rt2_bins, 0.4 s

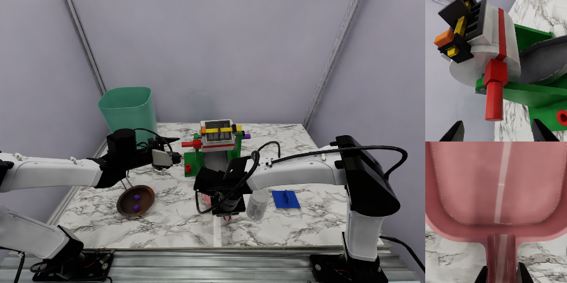R 160 -45 53, 26 3 -97, 12 -99 0, 23. L 319 130 193, 59 -78 -21, -42 -8 -90, 60. Camera -176 7 636, 77 -1 -64, 0 -100 1

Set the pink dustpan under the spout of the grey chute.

0 135 129 126 126 130 128 255 128 128 128 128 128 128 93
